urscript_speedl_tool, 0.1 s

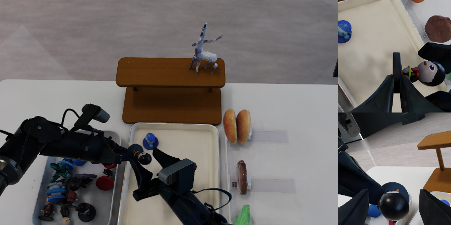R -80 687 306, -61 10 78, 75 37 54, 52. L -129 692 321, 69 71 16, 66 -52 -54, 7. Camera 866, -4 85 53, 100 4 0

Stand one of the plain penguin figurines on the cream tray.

speedl(in_tool([0.002, 0.004, -0.002, 0.00, 0.00, 0.00]), a=5) # right
rq_move(131) # right
speedl(in_tool([0.000, 0.000, 0.000, 0.00, 0.00, 0.00]), a=5) # left
rq_move(255) # left
